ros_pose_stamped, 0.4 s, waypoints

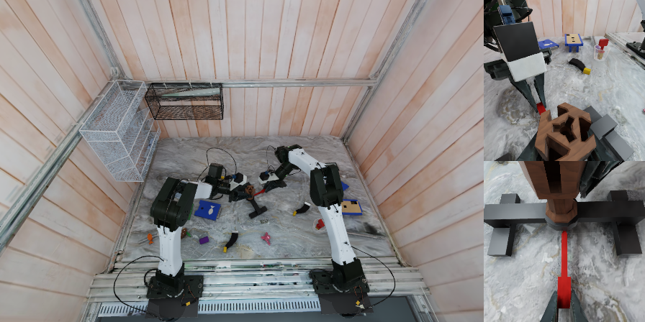R 395 -67 23, -33 61 -72, 89 45 -3, 12. L 351 17 77, -6 -97 -25, -100 6 1, 40. Camera -117 59 880, 63 -1 -78, -2 -100 0
right_pose: {position: {x: 0.3949, y: -0.0669, z: 0.0233}, orientation: {x: -0.491, y: -0.788, z: -0.184, w: 0.324}}
right_gripper: {position: 0.0115}
left_pose: {position: {x: 0.3512, y: 0.0170, z: 0.0771}, orientation: {x: 0.545, y: -0.575, z: 0.417, w: 0.446}}
left_gripper: {position: 0.0398}

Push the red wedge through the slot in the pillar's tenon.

right_pose: {position: {x: 0.3929, y: -0.0668, z: 0.0213}, orientation: {x: -0.490, y: -0.785, z: -0.189, w: 0.329}}
right_gripper: {position: 0.0000}
left_pose: {position: {x: 0.3510, y: 0.0171, z: 0.0771}, orientation: {x: 0.545, y: -0.578, z: 0.418, w: 0.441}}
left_gripper: {position: 0.0256}
